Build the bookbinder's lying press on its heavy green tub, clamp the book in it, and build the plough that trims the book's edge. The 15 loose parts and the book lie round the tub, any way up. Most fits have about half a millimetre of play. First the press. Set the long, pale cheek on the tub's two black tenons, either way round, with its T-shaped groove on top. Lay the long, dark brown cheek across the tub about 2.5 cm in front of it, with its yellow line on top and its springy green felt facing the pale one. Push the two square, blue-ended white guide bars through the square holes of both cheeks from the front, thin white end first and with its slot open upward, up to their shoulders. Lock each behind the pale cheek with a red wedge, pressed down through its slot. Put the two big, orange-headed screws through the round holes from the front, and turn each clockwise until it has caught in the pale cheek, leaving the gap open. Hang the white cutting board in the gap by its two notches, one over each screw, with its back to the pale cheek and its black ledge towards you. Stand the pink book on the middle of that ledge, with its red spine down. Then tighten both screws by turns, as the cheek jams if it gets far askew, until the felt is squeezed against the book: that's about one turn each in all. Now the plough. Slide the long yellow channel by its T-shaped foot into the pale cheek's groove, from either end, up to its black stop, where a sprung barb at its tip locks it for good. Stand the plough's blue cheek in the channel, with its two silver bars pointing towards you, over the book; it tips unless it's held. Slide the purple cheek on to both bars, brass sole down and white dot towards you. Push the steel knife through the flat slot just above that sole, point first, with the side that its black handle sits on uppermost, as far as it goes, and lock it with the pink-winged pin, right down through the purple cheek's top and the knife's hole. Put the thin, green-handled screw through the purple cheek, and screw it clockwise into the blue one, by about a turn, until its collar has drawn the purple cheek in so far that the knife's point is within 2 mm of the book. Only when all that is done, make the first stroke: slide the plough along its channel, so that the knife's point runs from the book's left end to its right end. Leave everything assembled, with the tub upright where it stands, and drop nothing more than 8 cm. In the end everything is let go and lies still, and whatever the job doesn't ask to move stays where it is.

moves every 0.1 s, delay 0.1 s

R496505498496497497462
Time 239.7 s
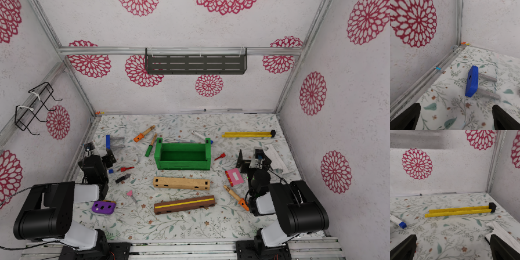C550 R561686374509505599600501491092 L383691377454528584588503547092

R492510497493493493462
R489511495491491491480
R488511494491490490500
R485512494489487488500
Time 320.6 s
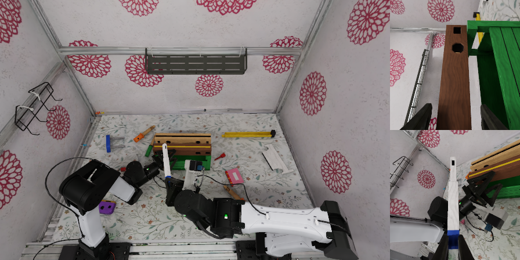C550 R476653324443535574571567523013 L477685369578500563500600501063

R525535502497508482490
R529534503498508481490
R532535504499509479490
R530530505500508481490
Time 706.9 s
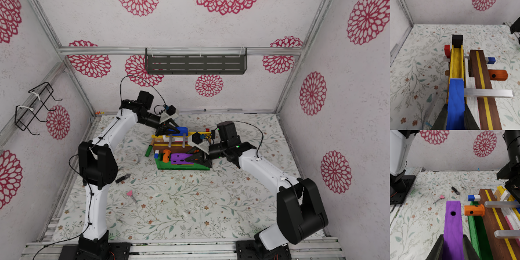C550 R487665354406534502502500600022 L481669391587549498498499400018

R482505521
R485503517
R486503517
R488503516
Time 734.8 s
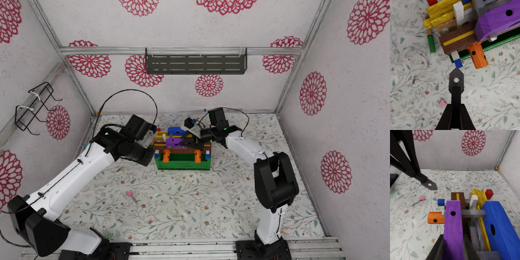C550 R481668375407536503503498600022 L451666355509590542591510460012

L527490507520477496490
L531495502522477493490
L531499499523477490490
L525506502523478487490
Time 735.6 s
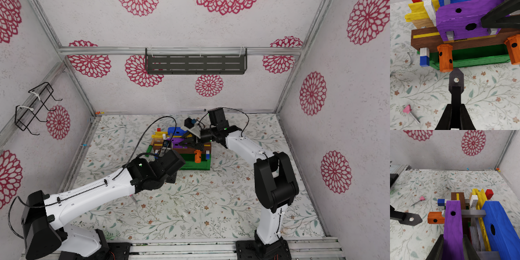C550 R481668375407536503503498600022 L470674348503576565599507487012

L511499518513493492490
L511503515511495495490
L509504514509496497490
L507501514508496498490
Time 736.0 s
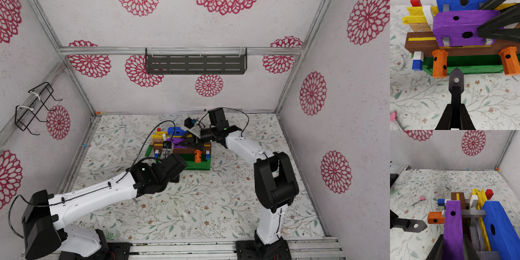C550 R481668375407536503503498600022 L473676350506571570600500491012

L503499515507496499490
L500498517506495500490
L498499518506495501490
L497500519506495502490
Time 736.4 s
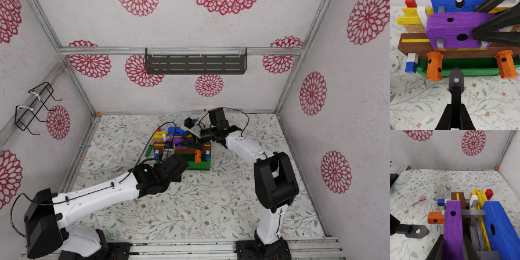C550 R481668375407536503503498600022 L475677352507570571600498491012

L496499521506495501490
L496497518506495501490
L497497515505496502490
L498497512505497502490
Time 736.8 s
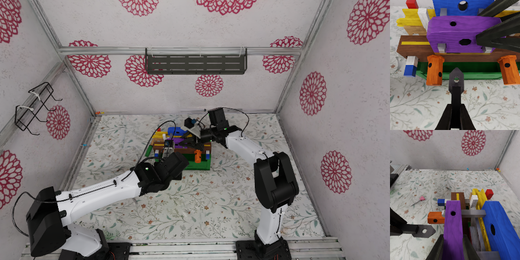C550 R481668375407536503503498600022 L474677354507569572600497494012

L497497512505497502490
L497496512505497502490
L497496511505497502490
L497497510504497502490
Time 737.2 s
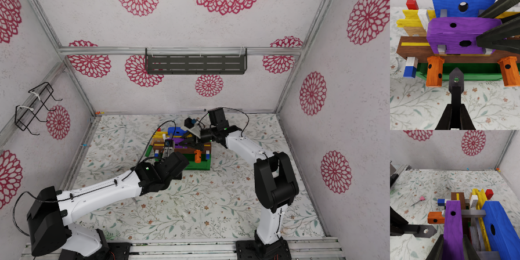C550 R481668375407536503503498600022 L474677355506569573600498494012

L499496507503498502490
L500496504
L501495502
L501495501
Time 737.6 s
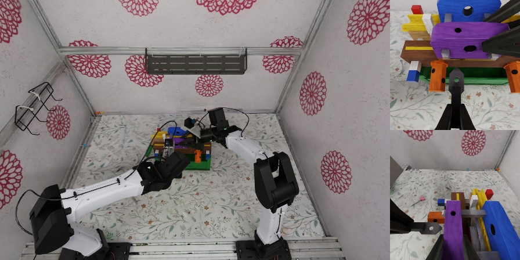C550 R481668375407536503503498600022 L473678357502567574600501496012

L502496501
L501498500
hold
hold
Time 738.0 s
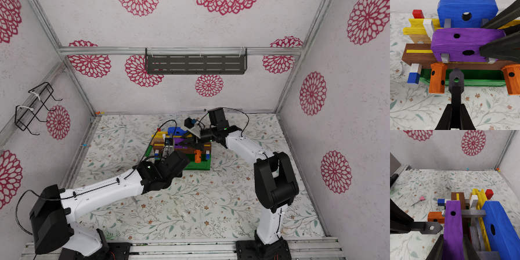C550 R481668375407536503503498600022 L474676357503566575600500496012

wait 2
L500500500500500499490
L500500501
L499500502500499499490
hold
L500499502501498499490
hold
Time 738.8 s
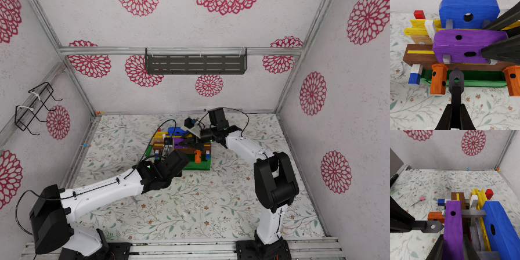C550 R481668375407536503503498600022 L473676358502566575600500497012

L500499502
L500499502501498498490
L499499503501498498490
L500500503501499499490
L501501502500500499490
L502501501
L502502501
L502502501
L502502501
L501502502
L501502502
L502502502
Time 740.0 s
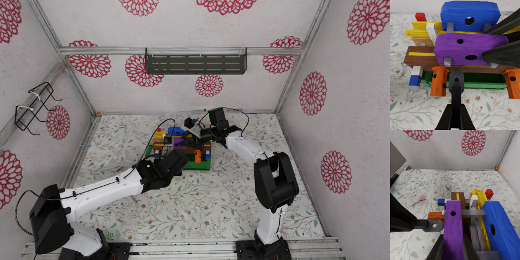C550 R481668375407536503503498600022 L473676359502565576600499498012

L502502501
L502502500
hold
L502501500
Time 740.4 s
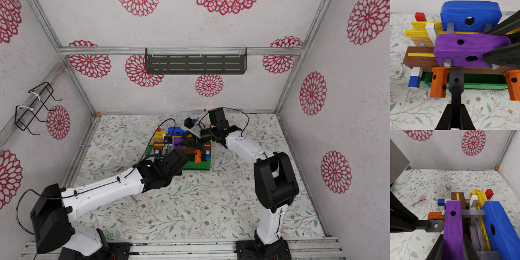C550 R481668375407536503503498600022 L473676359502565576600499498012

L501501500
L501501501
hold
hold
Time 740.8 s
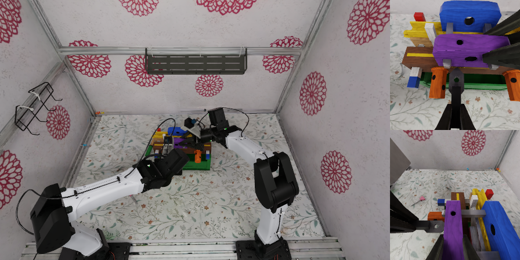C550 R481668375407536503503498600022 L473676359502565576600499498012

hold
L502501501
L502501502
L502501502
L501502502
L499501502
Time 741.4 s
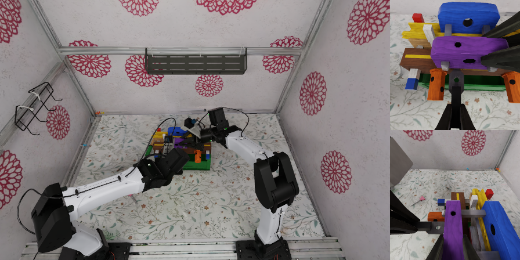C550 R481668375407536503503498600022 L474676360503565576600498498012

L498501502
L498501501
L499501500
hold
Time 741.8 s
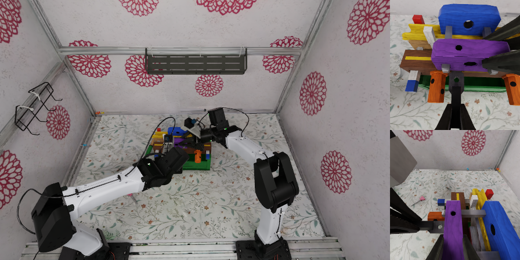C550 R481668375407536503503498600022 L474676361503565576600498498012

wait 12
L499500501500498500490
L498499502501497499490
L498499503501498500490
L498499504
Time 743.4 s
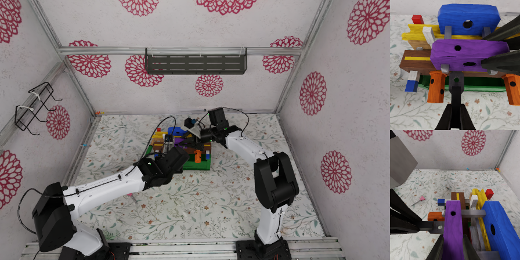C550 R481668375407536503503498600022 L474676361503566575600499498012

L499499505
L500499506501499500490
L500499507
L500499508
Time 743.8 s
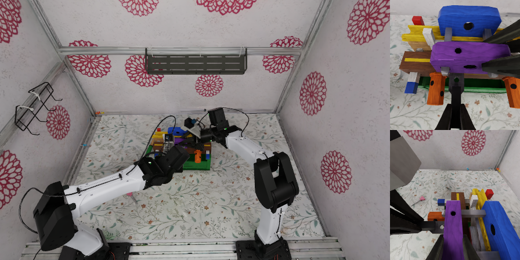C550 R481668375407536503503498600022 L474676362502566575600499498012

L500498508
L500498508
L500498508
L500498509
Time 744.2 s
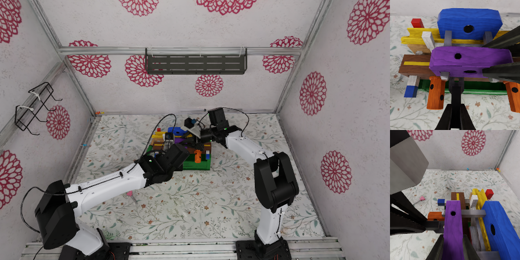C550 R481668375407536503503498600022 L474676363502566575600499498012

L500498510
L500497511502499498490
L500497512503498498490
L500500500500500500490
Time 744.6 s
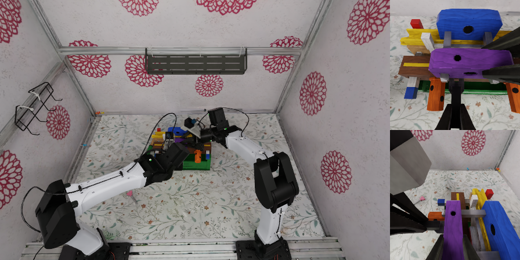C550 R481668375407536503503498600022 L474676364502566575600500497012

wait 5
L500500500500500500514
L500500500500500500506
hold
hold
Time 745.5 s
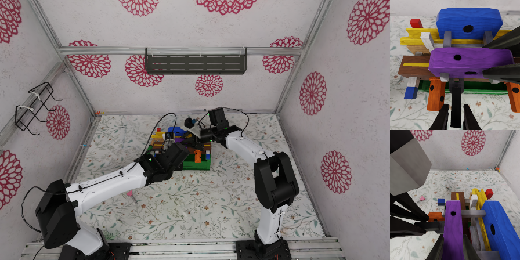C550 R481668375407536503503498600022 L474676364502567574600500497019

hold
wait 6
L500499500500500500495
L500499500500500500495
L500499500500500500495
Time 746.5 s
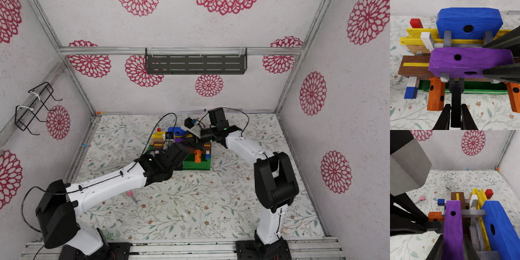C550 R481668375407536503503498600022 L474676364502567574600500497014

L500499500500500500495
L500499500500500500495
L500499500500500500495
L500499500500500500495
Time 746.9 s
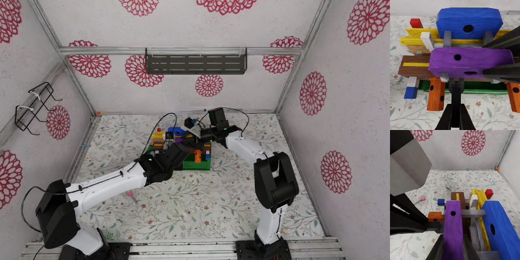C550 R481668375407536503503498600022 L474676364502567574600500497012

L500499500500500500508
hold
hold
hold
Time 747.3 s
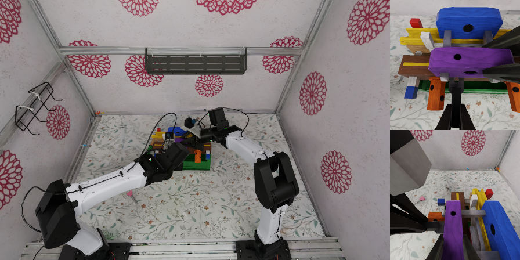C550 R481668375407536503503498600022 L474676363502567574600500497012

L499498503501499500500
L498497506
L498497506
L498496508502498500500
L498494509504498499500
L499494509504498499500
